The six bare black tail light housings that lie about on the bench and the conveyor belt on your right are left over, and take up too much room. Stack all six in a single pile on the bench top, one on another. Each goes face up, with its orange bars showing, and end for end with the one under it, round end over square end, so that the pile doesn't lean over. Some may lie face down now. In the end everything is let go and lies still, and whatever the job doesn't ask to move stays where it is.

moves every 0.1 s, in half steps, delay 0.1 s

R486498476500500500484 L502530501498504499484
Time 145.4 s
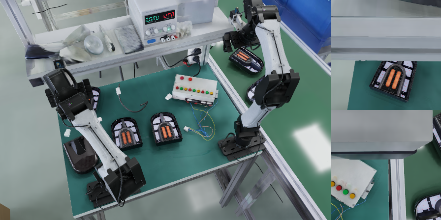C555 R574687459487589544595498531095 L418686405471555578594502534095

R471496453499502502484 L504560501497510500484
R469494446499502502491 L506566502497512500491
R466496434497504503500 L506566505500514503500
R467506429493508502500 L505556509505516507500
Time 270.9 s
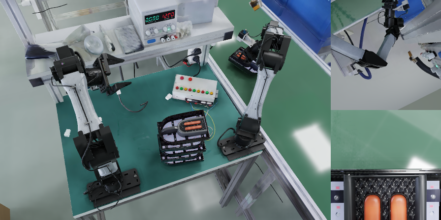C555 R602745508458583537568501574060 L469670409582531548470452582079

R479410411511482493490
R487438440509486495490
R485452436507486495490
R483456429507486495490
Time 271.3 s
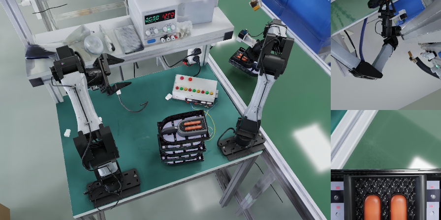C555 R599735496457583535563499578060 L469670409582531548470452582079

R478450413507486495490
R485446436509488495490
R482448439511488493490
R476458431508486493490
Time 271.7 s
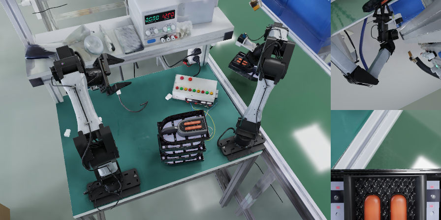C555 R596732485457584533559499580060 L469670409582531548470452582079

R468466415505484494490
R476466434507488495490
R472466436505486494490
R465470433505486494490
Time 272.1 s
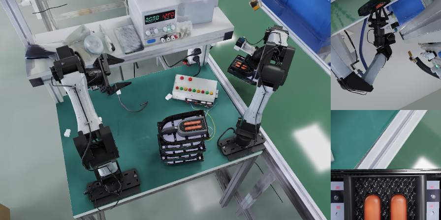C555 R592729475456584531556499583060 L469670409582531548470452582079

R455472419503484493490
R463474434503486493490
R458466440503486493490
R454466442502486491490
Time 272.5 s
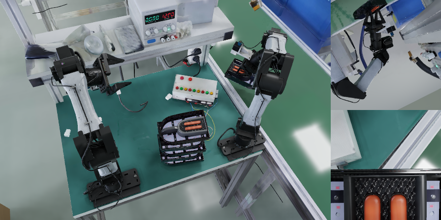C555 R587725466455585529551497586060 L469670409582531548470452582079

R443466431499484492490
R456470443499488492490
R457466445498492493490
R454466445497492495490
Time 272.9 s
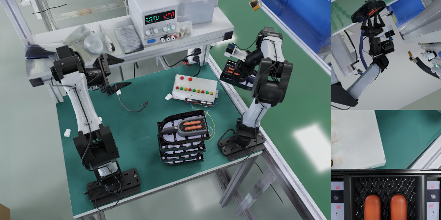C555 R579721459455586526544495590060 L469670409582531548470452582079

R442460438497492495490
R458466450498494496490
R461462450498496496490
R459460452497496495490
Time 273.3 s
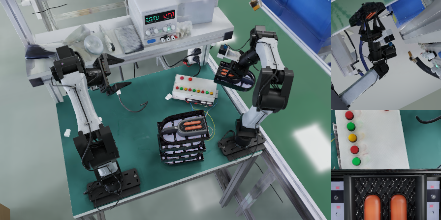C555 R570716452455586522538496592060 L469670409582531548470452582079

R448448447501492493490
R462450458504496495490
R455440451505496497490
R442434438503494497490
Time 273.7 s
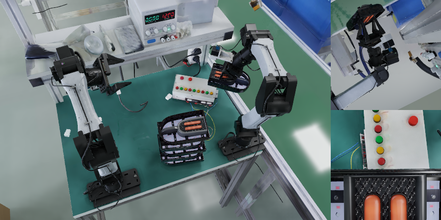C555 R562712445455587517533498595060 L469670409582531548470452582079

R422420421503486497490
R420410414503488500490
R428412414503492500490
R433418415502494501490
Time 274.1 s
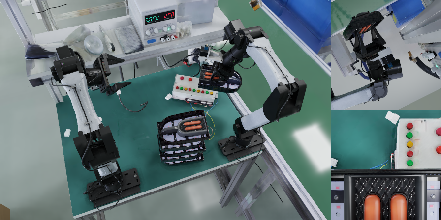C555 R547701433453588511520498598060 L469670409582531548470452582079

R445428425502498501490
R456436436502500501490
R463444447502502501490
R478462470502506501490
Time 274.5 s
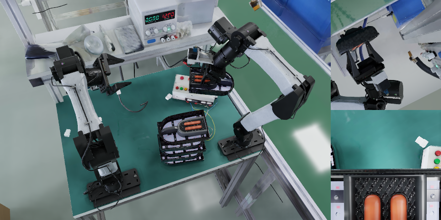C555 R535690419452587505509500600060 L469670409582531548470452582079

R476464470503504503490
R471460463505502504490
R458450450508496506490
R470458468507500508490
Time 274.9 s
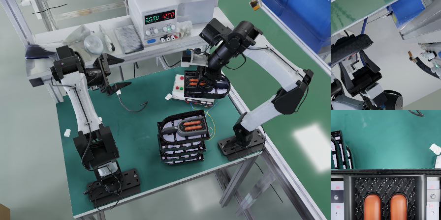C555 R530686411453588500505502600060 L469670409582531548470452582079

R471464469507504508490
R468466464507502508490
R455462448505496509490
R465466467507502511490
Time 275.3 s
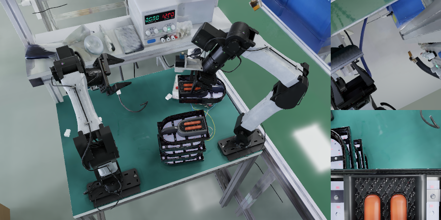C555 R523682400453588496497503600060 L469670409582531548470452582079

R466468469507504511490
R462468461507504513490
R450462444506498515490
R459466464506502515490
